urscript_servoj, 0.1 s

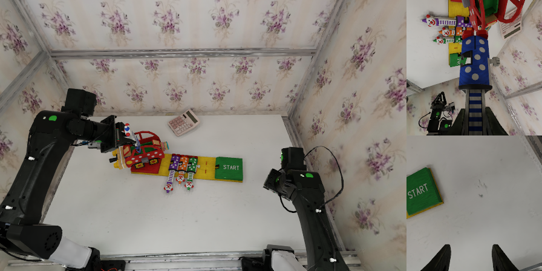R joints -7 61 55 -60 1 23, 237 -333 162, 42 -5 -91, -47 -87 -16, 50. L joints -9 89 106 -74 30 -111, 328 164 326, 39 -58 -72, 91 15 38, 22. Camera -126 -59 878, 65 -2 -76, -2 -100 1
servoj([-0.1148, 1.0615, 0.9558, -1.0493, 0.0119, 0.4080]) # right
rq_move(120) # right
servoj([-0.1564, 1.5529, 1.8476, -1.2852, 0.5282, -1.9336]) # left
rq_move(194) # left

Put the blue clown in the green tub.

servoj([-0.0941, 1.7262, 2.0366, -1.3847, 0.6531, -2.0472]) # left
rq_move(255) # left
